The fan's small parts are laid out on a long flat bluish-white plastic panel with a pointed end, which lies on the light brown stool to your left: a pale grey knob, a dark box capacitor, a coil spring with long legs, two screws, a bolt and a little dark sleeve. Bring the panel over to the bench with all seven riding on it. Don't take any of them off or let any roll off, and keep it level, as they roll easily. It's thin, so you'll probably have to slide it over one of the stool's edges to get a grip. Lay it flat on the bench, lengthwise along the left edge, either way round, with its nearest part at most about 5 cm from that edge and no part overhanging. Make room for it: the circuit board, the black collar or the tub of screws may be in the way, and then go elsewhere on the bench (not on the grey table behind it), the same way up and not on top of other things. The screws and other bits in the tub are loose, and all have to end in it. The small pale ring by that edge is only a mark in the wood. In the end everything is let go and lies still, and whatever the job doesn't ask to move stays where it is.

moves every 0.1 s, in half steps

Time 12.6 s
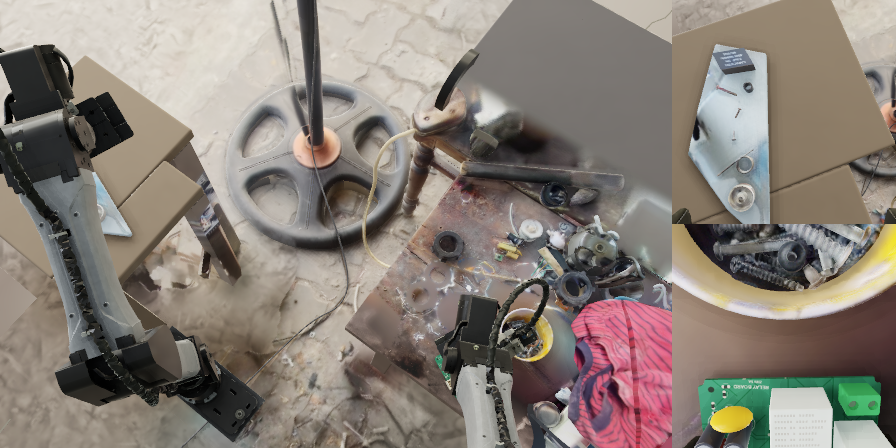C570 R558765281521597512545502411086 L411685351468583546583501555094

R500500500500500500512
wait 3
R500494500
R500488500
R500458500
R500426500
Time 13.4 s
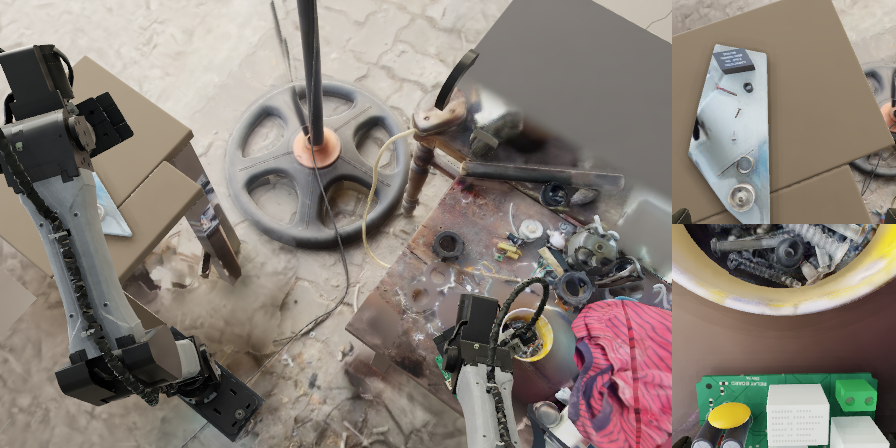C570 R558764281520597511546500411092 L411685351468583546583501555094

R500388514504496499500
R498362526508490497500
R492392560510470493496
R482436586509452489500
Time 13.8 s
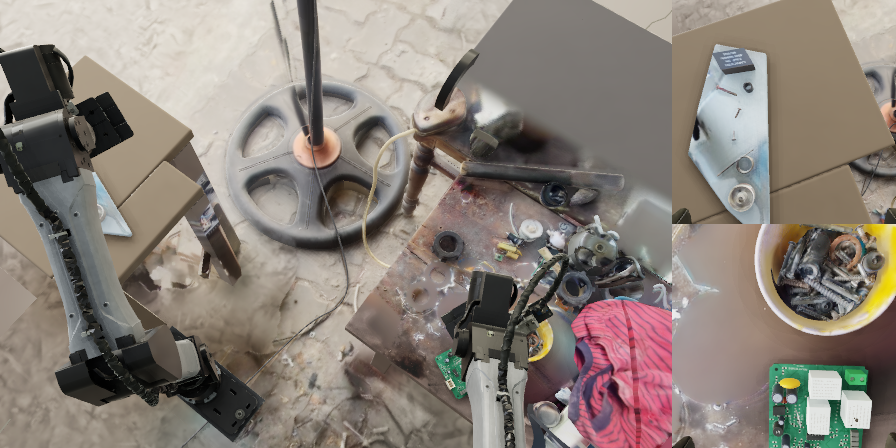C570 R559746290522596520551506414090 L411685351468583546583501555094

R477478614511434483493
R470500637511424481495
R471498660519418478495
R474486675527416480500
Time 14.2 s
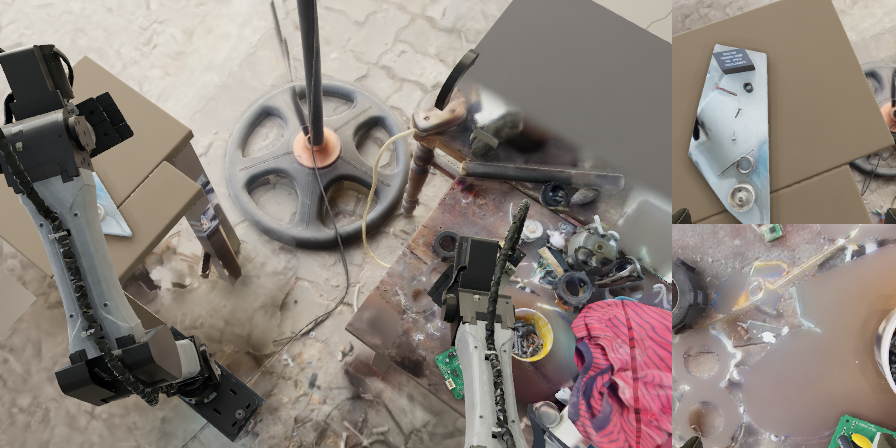C570 R556747308520593530578503437083 L411685351468583546583501555094

R473490673530418480500
R473502666530420480500
R474526625523438485500
R476542590519454490500
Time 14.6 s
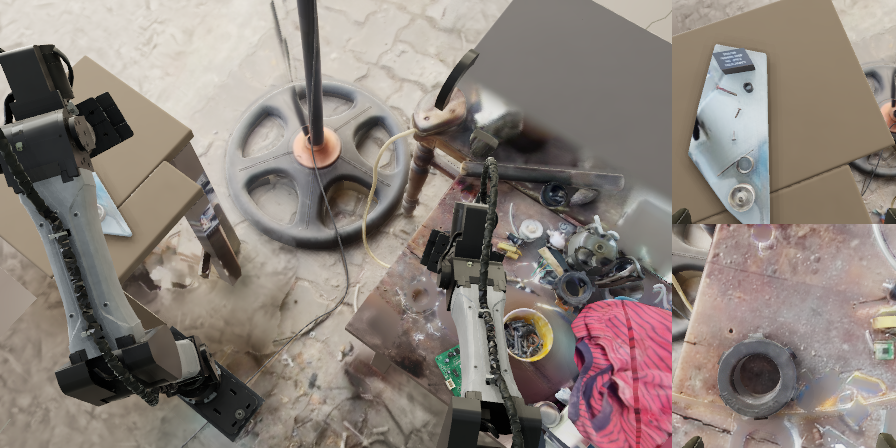C570 R555752328514589544594501467083 L411685351468583546583501555094

R480530556516470495500
R483514540514482496500
R485500529512488497500
R487496520511492498500
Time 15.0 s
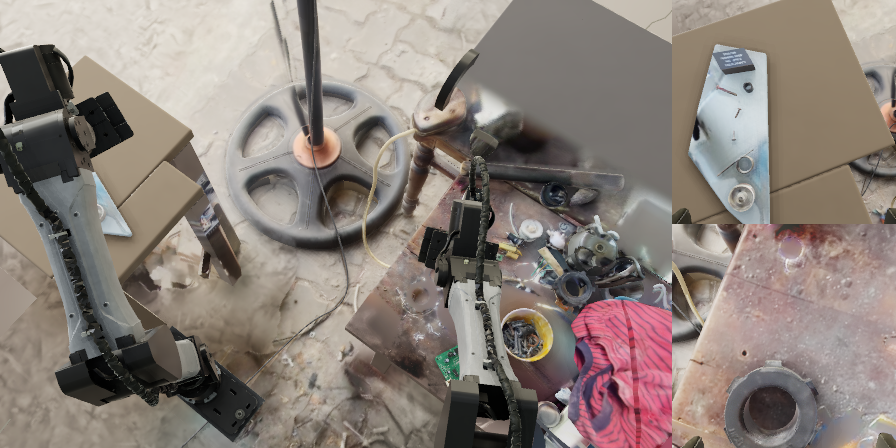C570 R555755333513587548597500475083 L411685351468583546583501555094

R485500514507494500500
R485502510506496501500
R485500510
R487502509
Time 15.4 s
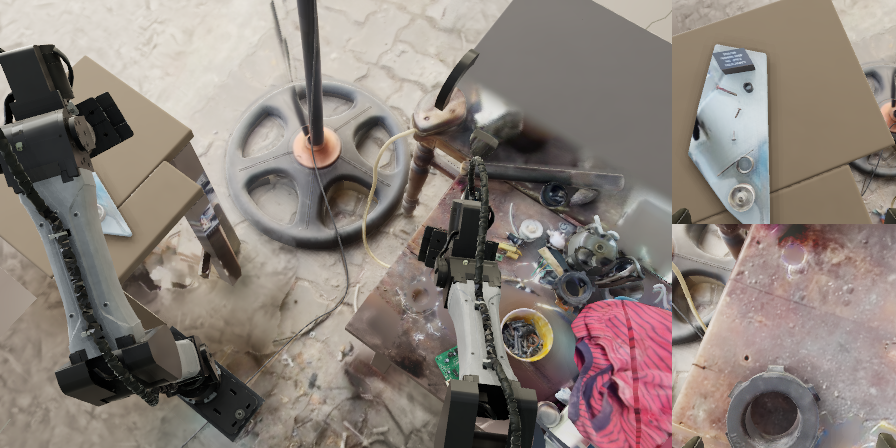C570 R554755334513586549597500476083 L411685351468583546583501555094

R488500508
R492500505
R497500502
hold
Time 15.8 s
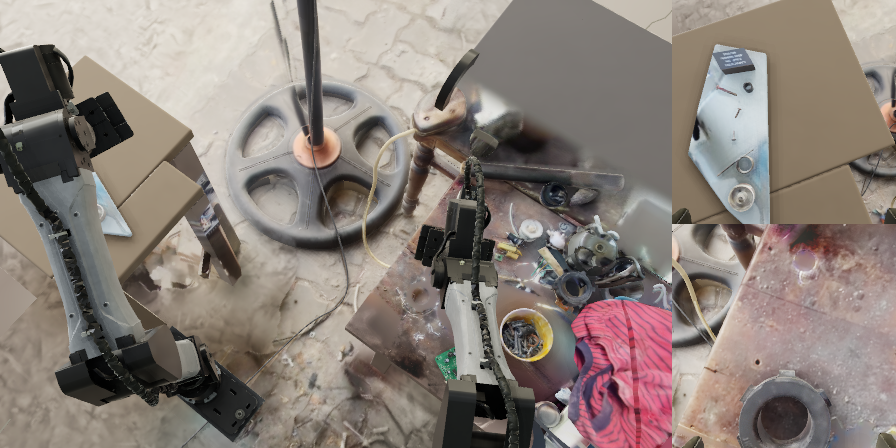C570 R553755334512585551597500477083 L411685351468583546583501555094

hold
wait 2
R498506501
R498512501
R497512499
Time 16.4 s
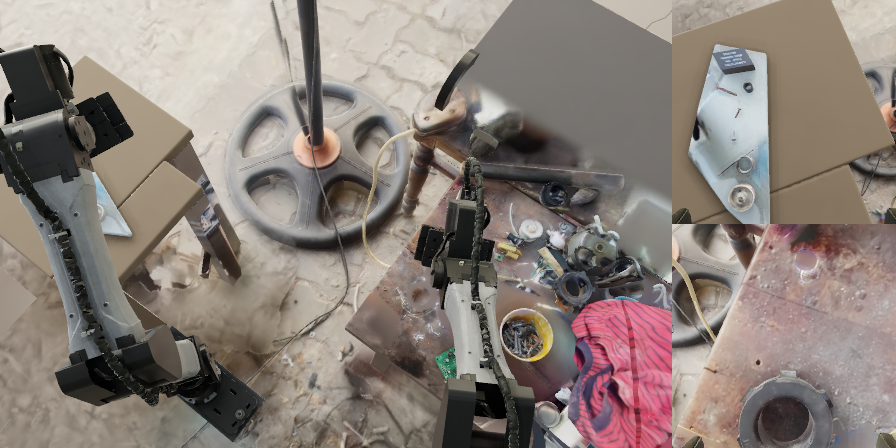C570 R553756334512585551597501477083 L411685351468583546583501555094

R497516499
R496516501
R497514502
R498516501
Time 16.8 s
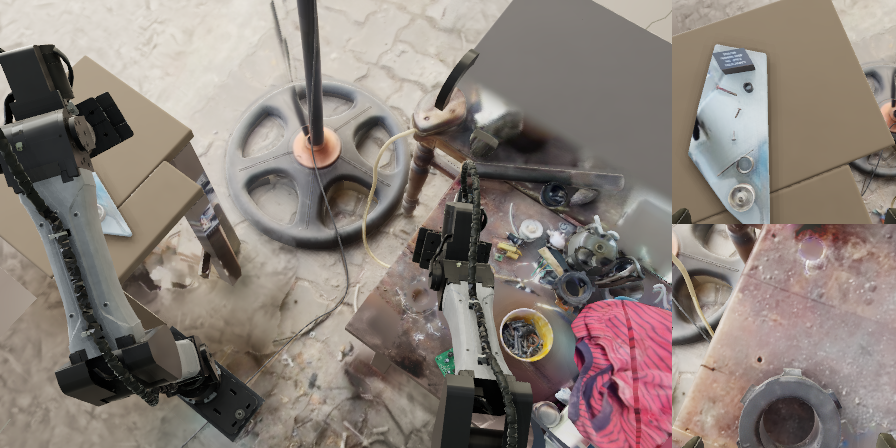C570 R552759334511586551597501477083 L411685351468583546583501555094

R499518503
R501516502
R501516502
R501516502
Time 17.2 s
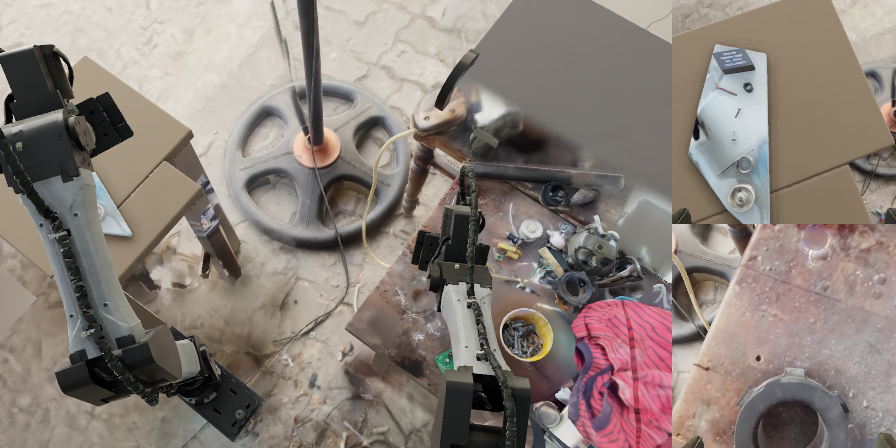C570 R552761334511586550597500477083 L411685351468583546583501555094

R499514503
R501516502
R501516502
R501512502
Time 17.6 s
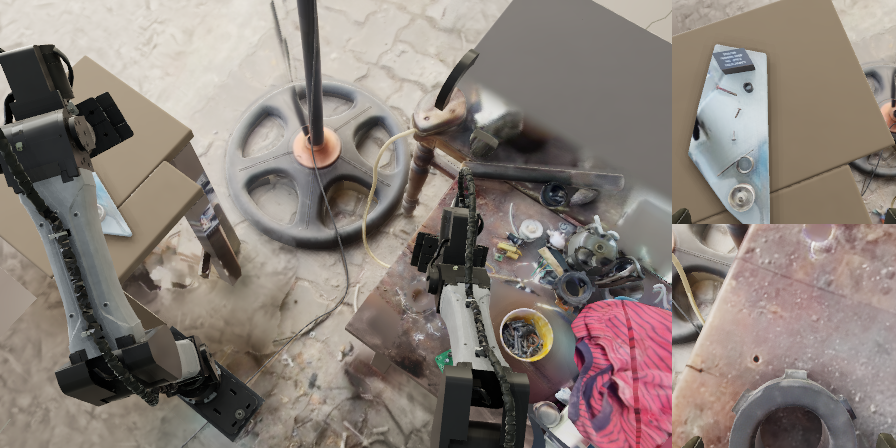C570 R552764334511586550597501477083 L411685351468583546583501555094

R501506502
hold
hold
hold
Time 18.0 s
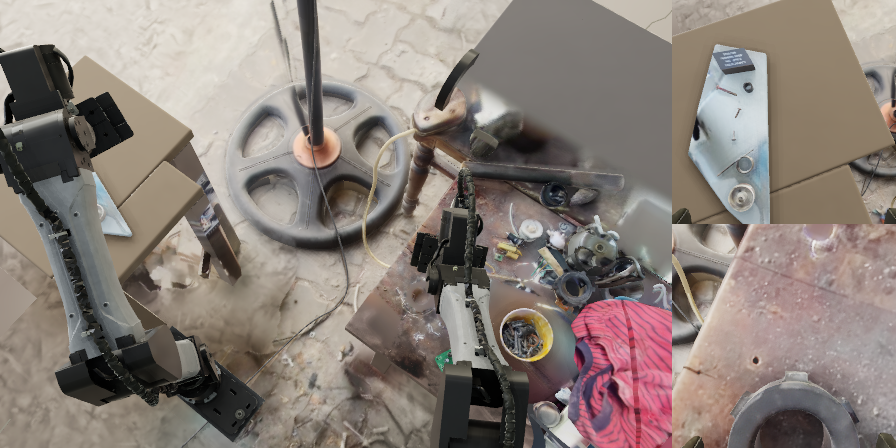C570 R552764334511585551597501477083 L411685351468583546583501555094

hold
R500502500500502500460
R500500500500502500460
R500502500500500500469
